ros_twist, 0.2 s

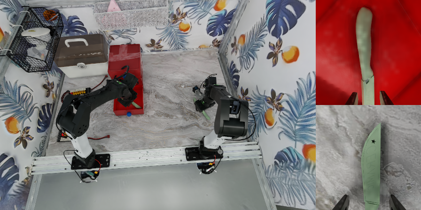R 269 -338 16, 12 6 -99, 41 -91 -1, 49. L 334 88 49, 26 -6 -96, 69 -69 23, 30. Camera -147 -48 909, 45 -3 -89, -7 -100 -1

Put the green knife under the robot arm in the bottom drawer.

right_twist: {linear: {x: -0.008, y: 0.001, z: -0.031}, angular: {x: -0.01, y: 0.02, z: -0.03}}
right_gripper: {position: 0.041}
left_twist: {linear: {x: 0.007, y: -0.007, z: 0.015}, angular: {x: -0.02, y: -0.04, z: 0.00}}
left_gripper: {position: 0.038}
